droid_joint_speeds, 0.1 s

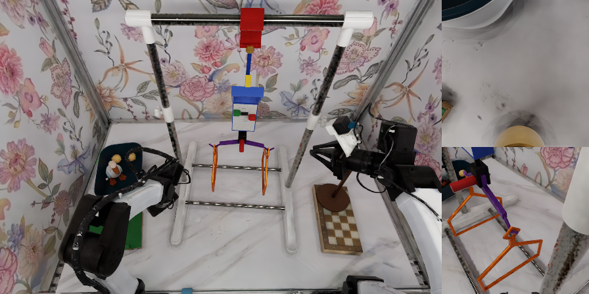R joints -3 66 68 -38 -47 -28, 312 -199 327, 59 71 -39, 77 -64 -1, 16. L joints -17 95 51 -34 -22 -58, 314 277 41, 31 30 -90, 69 -72 -1, 38. Camera -129 59 887, 64 0 -77, -1 -100 0

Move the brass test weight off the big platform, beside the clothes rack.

[0.00, 0.00, 0.00, 0.00, 0.00, 0.00, 0.83, 0.00, 0.07, -0.03, 0.07, -0.01, -0.02, 1.00]
